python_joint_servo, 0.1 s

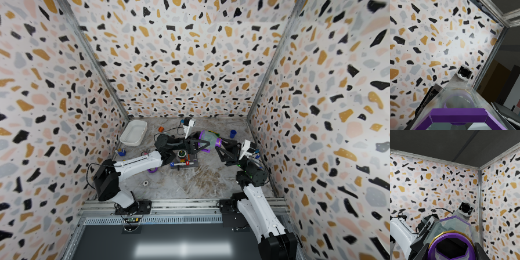R joints 9 39 27 64 -46 43, 157 -160 449, 31 77 55, 93 -38 0, 45. L joints -53 93 68 56 42 -55, 175 -116 449, -15 -90 40, -80 35 49, 68. Camera -138 -48 898, 64 -2 -77, -1 -100 1
right.servo_j([0.151, 0.680, 0.476, 1.111, -0.802, 0.754])
right.gripper.move(0.045)
left.servo_j([-0.918, 1.618, 1.185, 0.981, 0.727, -0.968])
left.gripper.move(0.068)

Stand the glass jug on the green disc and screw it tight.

right.gripper.move(0.071)
left.servo_j([-0.919, 1.611, 1.183, 0.978, 0.728, -0.963])
left.gripper.move(0.027)
